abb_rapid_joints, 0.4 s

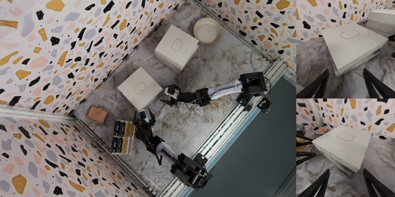R joints 48 120 68 27 22 11, 418 65 90, 85 36 -39, 39 -92 -1, 79. L joints 4 109 47 31 37 19, 453 228 74, 72 -57 -40, -62 -79 1, 80. Camera 367 282 1164, 10 -13 -99, -79 -62 0
T_ROB_R: MoveAbsJ [48.3,120.4,67.5,27.1,22.3,11.3], vmax, fine, tool0;
T_ROB_R: g_MoveTo 78.7;
T_ROB_L: MoveAbsJ [4.0,108.9,46.8,30.8,37.5,19.5], vmax, fine, tool0;
T_ROB_L: g_MoveTo 79.5;

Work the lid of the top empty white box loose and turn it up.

T_ROB_R: MoveAbsJ [47.2,122.7,69.1,26.5,22.9,11.3], vmax, fine, tool0;
T_ROB_R: g_MoveTo 79.6;
